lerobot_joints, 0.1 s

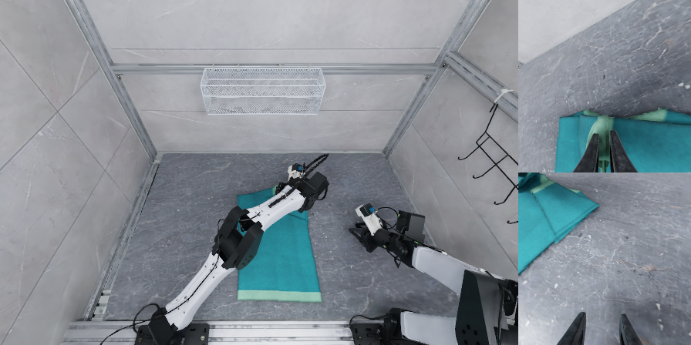R joints -13 78 26 1 -36 -35, 311 -278 64, 63 45 -63, 57 -82 -1, 30. L joints -49 151 136 -59 -50 -29, 470 -16 76, 69 39 -62, 2 -86 -51, 11. Camera -47 64 799, 64 0 -77, 0 -100 0
{"right_j1.pos": -13.4, "right_j2.pos": 78.0, "right_j3.pos": 26.0, "right_j4.pos": 1.1, "right_j5.pos": -36.1, "right_j6.pos": -35.2, "right_grip.pos": 32, "left_j1.pos": -48.8, "left_j2.pos": 150.6, "left_j3.pos": 135.8, "left_j4.pos": -59.1, "left_j5.pos": -50.5, "left_j6.pos": -28.8, "left_grip.pos": 12}

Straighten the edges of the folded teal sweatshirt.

{"right_j1.pos": -13.4, "right_j2.pos": 78.0, "right_j3.pos": 26.1, "right_j4.pos": 1.4, "right_j5.pos": -36.2, "right_j6.pos": -35.3, "right_grip.pos": 31, "left_j1.pos": -48.8, "left_j2.pos": 150.6, "left_j3.pos": 135.8, "left_j4.pos": -59.1, "left_j5.pos": -50.5, "left_j6.pos": -28.8, "left_grip.pos": 0}
